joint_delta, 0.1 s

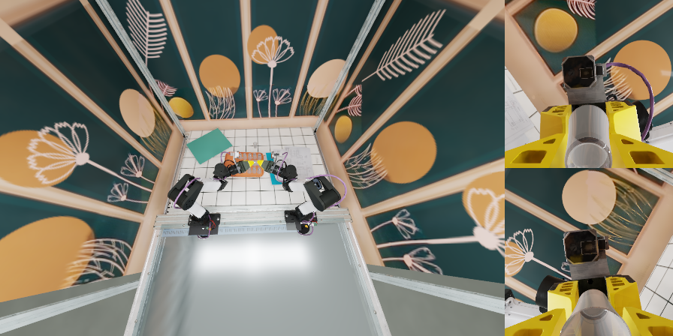R joints 30 85 22 80 -38 74, 269 -51 243, 38 90 22, 50 0 -87, 32. L joints -35 92 31 75 37 -66, 268 -9 242, 28 -94 19, -57 0 82, 25. Camera -167 -11 946, 49 0 -87, -3 -100 -2

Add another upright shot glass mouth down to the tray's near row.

R500500500500500500490 L500500500500500500486
